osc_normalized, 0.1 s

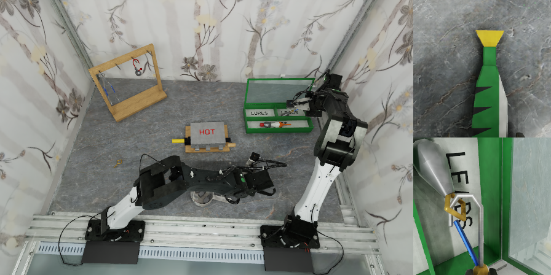R 540 -439 78, 53 5 -84, 84 0 54, 11. L 209 -161 21, 53 -22 -82, -41 -91 -2, 47. Camera -149 -6 903, 53 0 -85, 3 -100 1

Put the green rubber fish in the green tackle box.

[0.003, -0.010, -0.003, 0.000, 0.000, 0.000, 1.00, 0.007, -0.003, -0.007, 0.000, 0.000, 0.000, 0.00]
